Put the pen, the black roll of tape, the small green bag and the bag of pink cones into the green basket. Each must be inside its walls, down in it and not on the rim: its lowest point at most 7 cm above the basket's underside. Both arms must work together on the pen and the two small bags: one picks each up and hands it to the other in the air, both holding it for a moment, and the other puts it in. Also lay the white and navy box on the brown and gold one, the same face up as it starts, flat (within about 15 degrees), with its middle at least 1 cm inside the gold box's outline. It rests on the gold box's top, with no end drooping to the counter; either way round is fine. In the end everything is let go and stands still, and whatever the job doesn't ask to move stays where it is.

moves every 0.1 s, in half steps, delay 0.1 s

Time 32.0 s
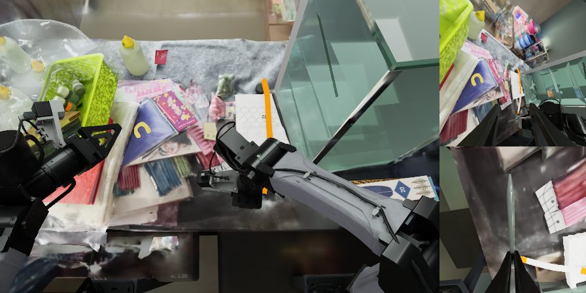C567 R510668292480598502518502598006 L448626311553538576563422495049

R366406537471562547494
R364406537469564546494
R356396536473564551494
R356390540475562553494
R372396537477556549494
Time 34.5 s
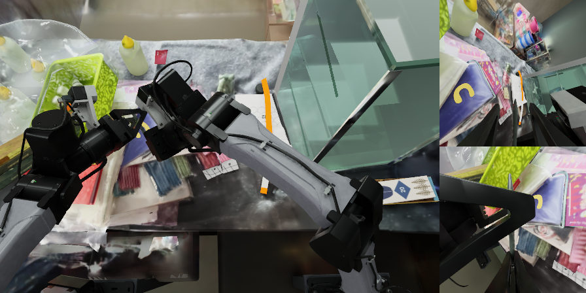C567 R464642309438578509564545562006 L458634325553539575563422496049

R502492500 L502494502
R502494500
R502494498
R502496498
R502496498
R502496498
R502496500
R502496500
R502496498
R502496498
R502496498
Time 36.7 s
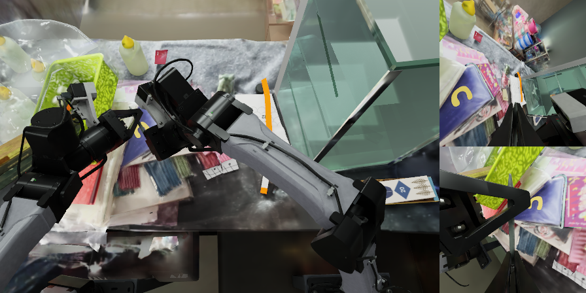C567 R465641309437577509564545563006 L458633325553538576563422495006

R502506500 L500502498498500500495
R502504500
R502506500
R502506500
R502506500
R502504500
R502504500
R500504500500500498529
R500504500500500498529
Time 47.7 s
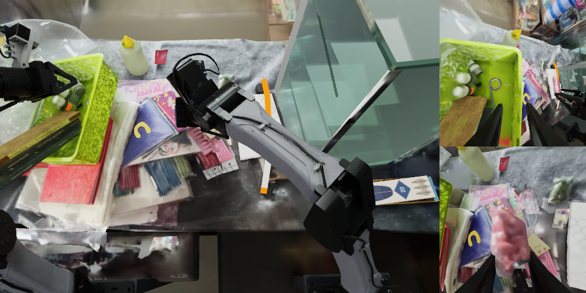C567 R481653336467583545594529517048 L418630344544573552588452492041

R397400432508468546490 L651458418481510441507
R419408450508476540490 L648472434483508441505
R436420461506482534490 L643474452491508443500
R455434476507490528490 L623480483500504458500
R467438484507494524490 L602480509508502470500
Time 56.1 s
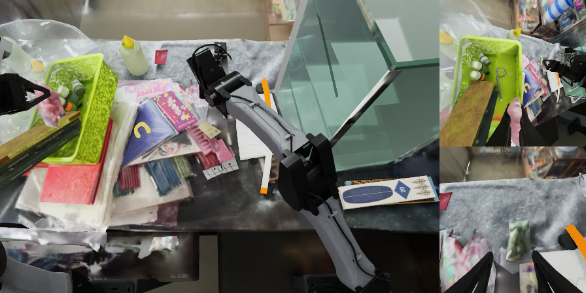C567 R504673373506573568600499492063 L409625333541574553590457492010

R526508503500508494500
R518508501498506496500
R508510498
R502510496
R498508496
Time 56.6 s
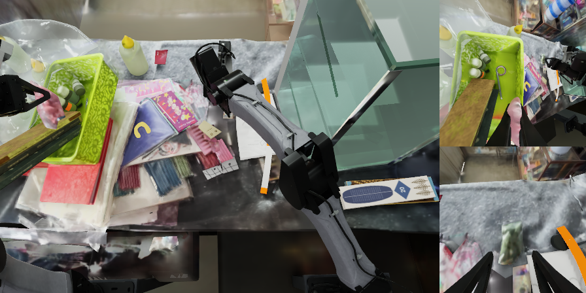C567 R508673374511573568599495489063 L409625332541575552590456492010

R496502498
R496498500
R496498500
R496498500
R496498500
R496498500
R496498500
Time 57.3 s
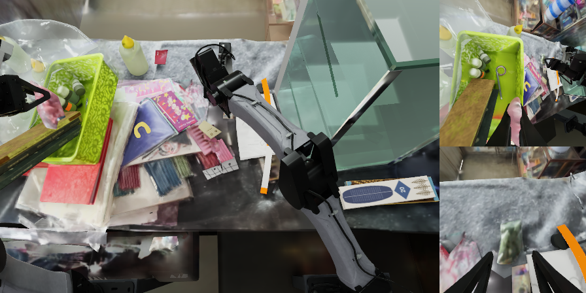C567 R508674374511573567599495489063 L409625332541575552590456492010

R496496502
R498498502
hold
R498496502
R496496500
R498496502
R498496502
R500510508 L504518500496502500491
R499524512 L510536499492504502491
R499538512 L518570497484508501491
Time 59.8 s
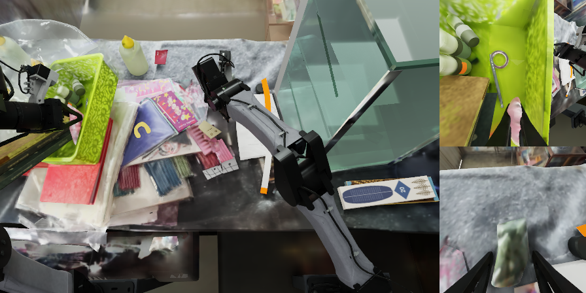C567 R508685376511573567599496488063 L415650332544581539589456491010

R498498500500496498460 L500506498498498502527
R498500500500496498460 L500502498500500500527
R498500498500498498460 L500500498500500500520
R500500498500500500460
R500500496498500500460
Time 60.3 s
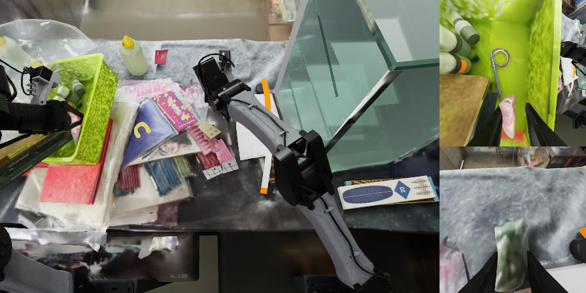C567 R508685377510573568599496489043 L415651331543582538590457492036

R500500496498500500460
R500498496498500500460
R501482490500500500490 L496482498
R501466486502500498490 L492464498502498498500
R499434474506498498490 L486440495504498498500
R498402464510498499490 L480416497508496500500
R473374444511494511490 L480402491516494503500
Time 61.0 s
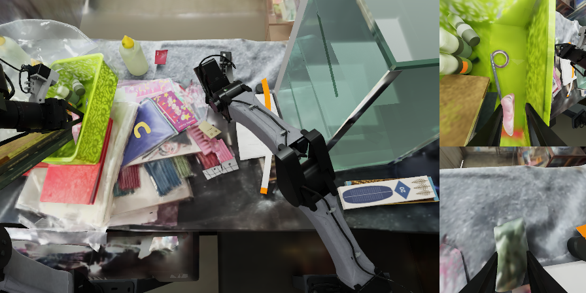C567 R510684374511574566599494490042 L415647332542581540590457491036

R437344433515488523490 L481400483520492505500
R406330421516484539490 L497398478520490501500
R387330412513480549490 L511396485518490499500
R381346406509480555490 L532412496507490488506
R383360406505480556490 L550426505497492480506
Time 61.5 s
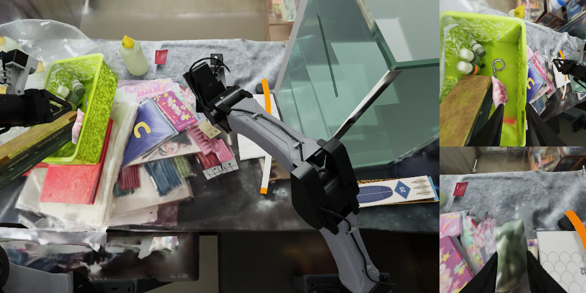C567 R498667359496574567600505500042 L414634330539578549591460492037

R385368402501480558490 L570442510486496469507
R387366400501480558490 L584456510478498461500
R389362402501480560490 L586474511470498456506
R391358404501480560490 L588490509464498452500
R402366415501482556490 L590494503463498452505
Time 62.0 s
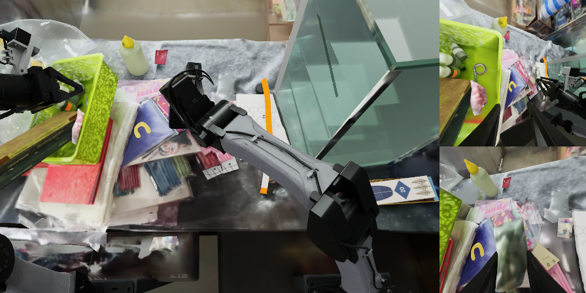C567 R476651337465572560593534514042 L428623334550574544583445498049

R414376425501484550490 L592492499465500450500
R435394444502490542490 L591496489467500450500
R452404457504492536490 L589500483467500450500
R467412472504496530490 L587510483468500454500
R475414481507498526490 L585520486470500458500
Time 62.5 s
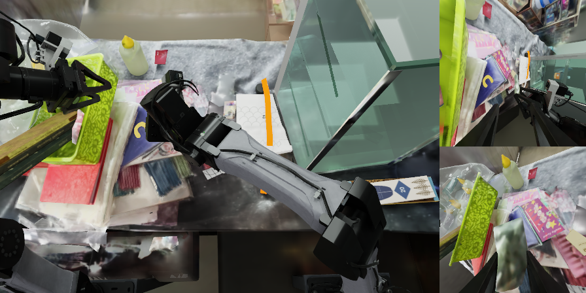C567 R465644327450568554586548519042 L444625332568567530567427511051

R481416487509498524490 L580522500482500469500
R483416489509498523490 L573518512493498476500
R484416491511500523490 L563512521501498484500
R486418491511500521490 L553504523507498488500
R486418491511500521490 L537488522511498491500
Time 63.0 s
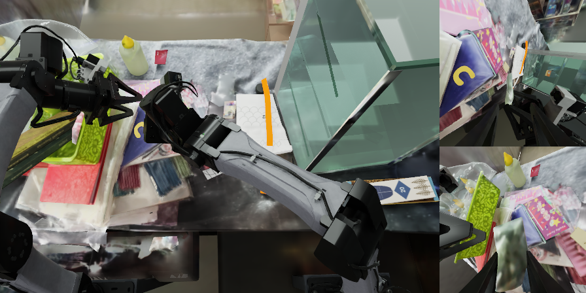C567 R464644326449567554585550519042 L457634332575562522559422521051

R486418491509500521490 L525486517510500493500
R488428493509500519490 L511480513510500493500
R492450498507500512490 L508478508508500494500
R494476502504500506490 L506480502506500494500
R496498504 L506482500506502494500
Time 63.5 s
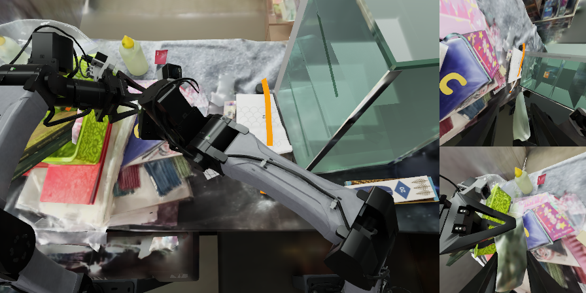C567 R463633325443559557580556521042 L460635334575561524557421521051

R498504502 L506482500506502496500
R498504502 L506480498506502496500
R498504502 L506480498506502496500
R498504502 L504482498506502496500
R498504502 L504486498
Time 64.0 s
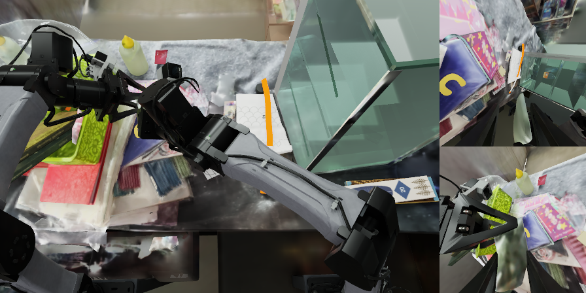C567 R463633325443559557580556521042 L460634334576560525557420519051

R498508502 L502492498
R498510502
R500514500
R500516500
R500518500
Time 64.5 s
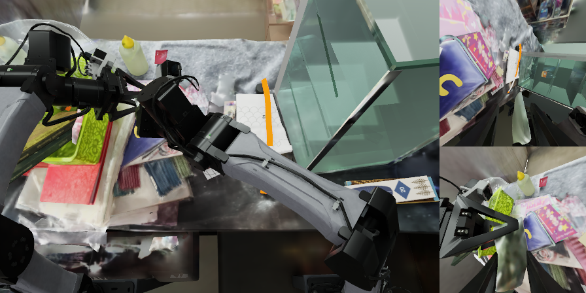C567 R462631325442558557579557522042 L460632334577559526556419518051

R500518500
R500516500
R500514500
R502510500
R502504500
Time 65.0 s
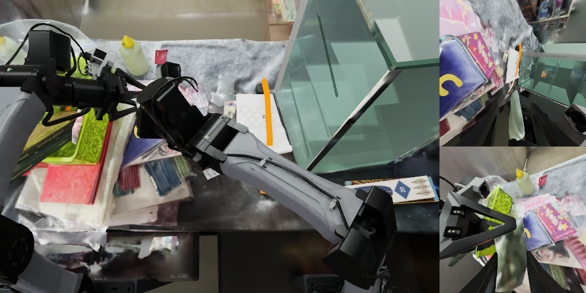C567 R462633325443559557580556521042 L460632334577559526556419518051

hold
hold
L500502500498500500460
L500502500498500500460
L500502500500500500468
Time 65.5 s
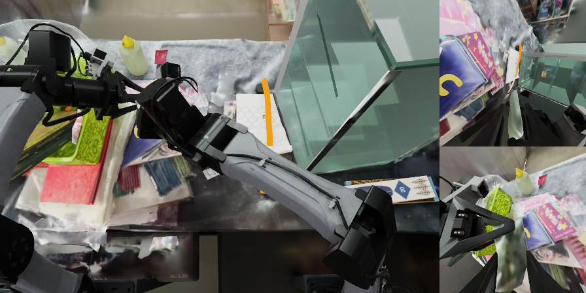C567 R462633325443560556580556521042 L461632334577558526556419518023

L498504502500500500487
R500496502 L498502502500500500489
R500496502 L498502502500500500490
R500496502 L498500502500500500490
R500496502
R500496502
R500496502
R500496502
R500496502
R500496500
R500496500500500502516
R500496500500500502516
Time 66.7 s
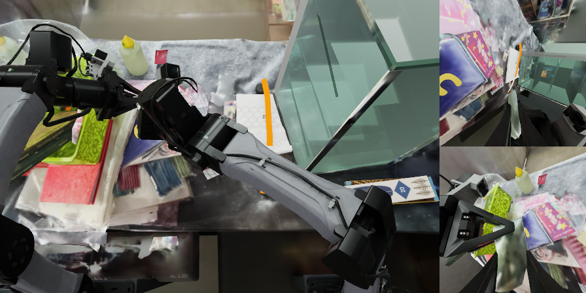C567 R463634325443560556581555522042 L461632334577559525556419518011

R500496500500500502515
hold
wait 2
R511490491
R519480481
R540466462
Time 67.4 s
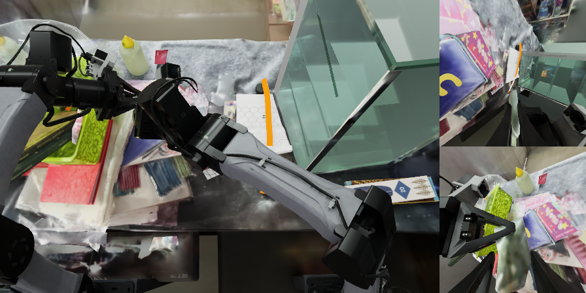C567 R462634325443560556580556521057 L461632334577559525556419518009

R559450447502496496500
R586456428503486480500 L482496501502500504492
R605478415506476462500 L466488502504500506492
R615516410503468444500 L438476505509498515492
R619548410502462434500 L409474509513496521492
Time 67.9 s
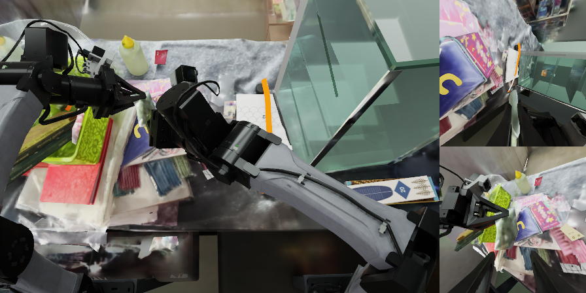C567 R476626314444563554583549528057 L458628334576559527557419514009

R606556420499464436500 L394474528522492539492
R598556427499466440500 L387478546527490554492
R579542442499474452500 L394484564531488566492
R567532453500480462500 L398492575532484572492
R552524465500486470500 L385508584532484572492
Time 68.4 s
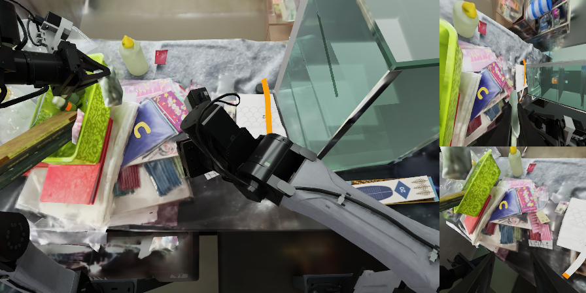C567 R489632304455576546587526543057 L441617344558567546576435500009

R544520472499490476500 L371518591532484570492
R535514478501492480500 L361546589525490553492
R531512480501494484500 L355568584518498537492
R529508482501496486500 L384594568507506522492
R527506483501498488500 L415608556499512514492
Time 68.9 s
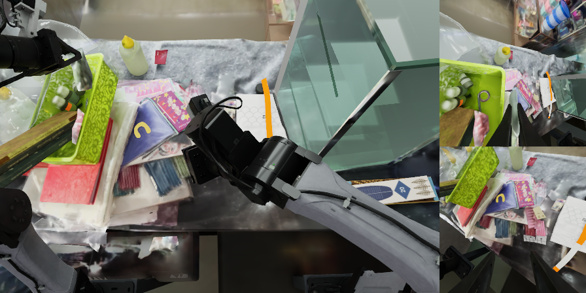C567 R491634302457578544586521546057 L418625358538574556590456497009

R527506485501498488500 L470612532491516510492
R527508485501498488500 L503604520490518507492
R523506487501498490500 L519594511492514506492
R515504491500498492500 L526598507492512504492
R506504496 L526592509496508504492
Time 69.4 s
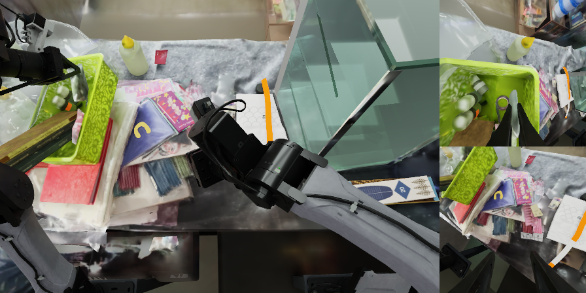C567 R494634300459580544586518547057 L414642360540579547591458494009

R502504498 L519574513
L511552515506502504492
L507530514508500504492
L503512514508500504492
L503504514508498504492
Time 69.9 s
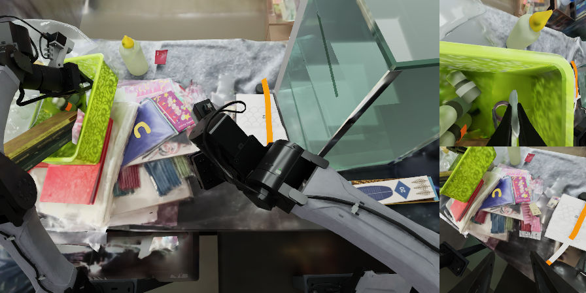C567 R495634300461581544586516548057 L417654359542581542590457493009

L503502514508500506492
L503504512508500506492
L503502512508498506492
L503502512508498504492
L503502512506498504492
L503502512506498504492
L503502512504500504528
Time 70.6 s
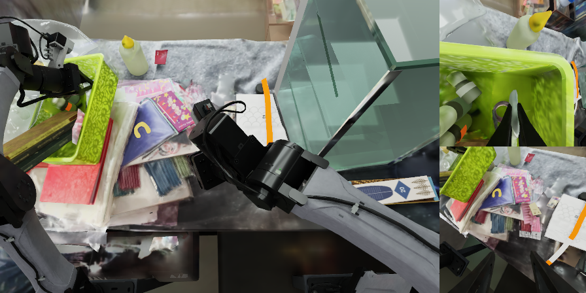C567 R495634300461581544586516548057 L417654359541580543590457493009

L503502512504500504528
L504502508502500504521
L494506500
L486508495496496502500
L488506493496496500500
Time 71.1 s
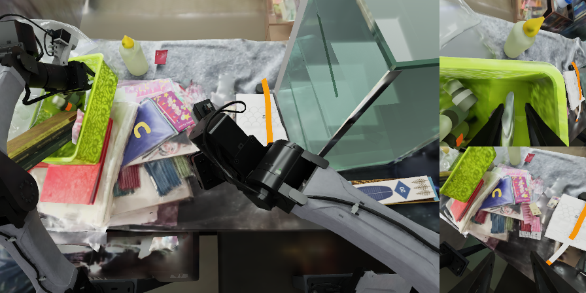C567 R495634300461581544586516548057 L419654362540579546591460489036

L486492493
L486476493498496498500
L480448491500496498500
L473422489504496498500
L461396476506496500500
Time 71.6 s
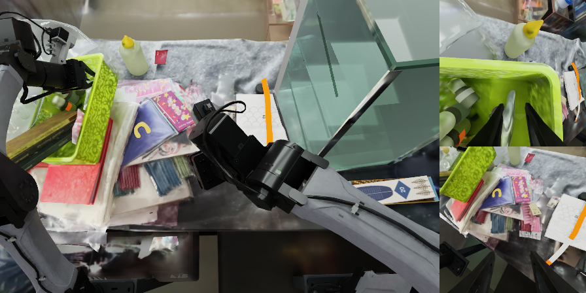C567 R495634300461581544586516548057 L418649362539579547591461490036

L458388460506496502500
L463392448506498502500
L471392442508500504500
L481400447508500504500
L486406453510502505500
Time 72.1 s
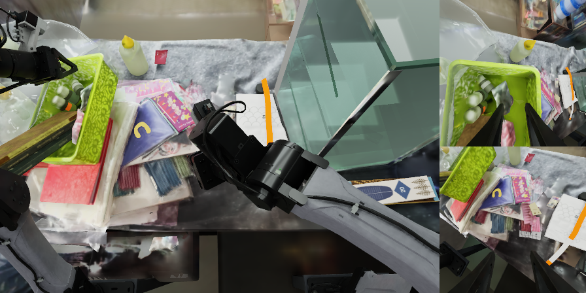C567 R495634300461581544586516548057 L410635358535578551592462494036

L492424462508504502500
L494442468506504502500
L497456474506504502500
L501462476504504500500
L501464478506504500500
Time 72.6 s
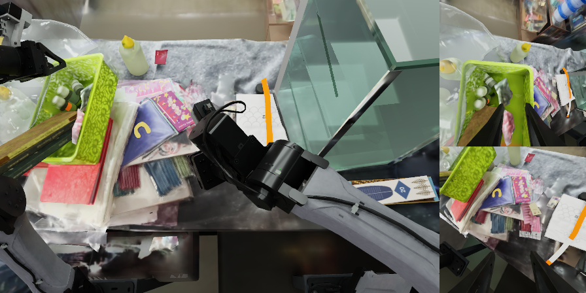C567 R495634300461581544586516548057 L408629356534578553593464493036

L501464480506504500500
L501462482506504500500
L501462482506504500500
L501464484506502500500
L503468488506502500500
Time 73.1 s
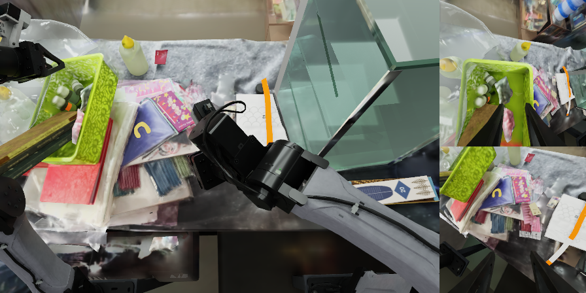C567 R495634300461581544586516548057 L408628354534578552593464493036

L506480494
L504494500
L504506502
L502510502
L500510504
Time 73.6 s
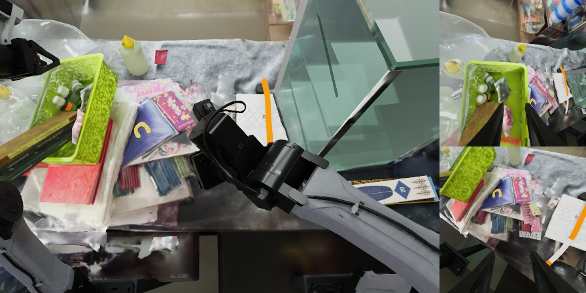C567 R495634300460581544586516548057 L408623353534577554593465491036

L500508504
L500508504
L500508504
L500508504
L500508504
L500508504
L500508504
L500508504
L500508504
L500508504
L500508502
L500508502
L500506502
L500506502
L500506502
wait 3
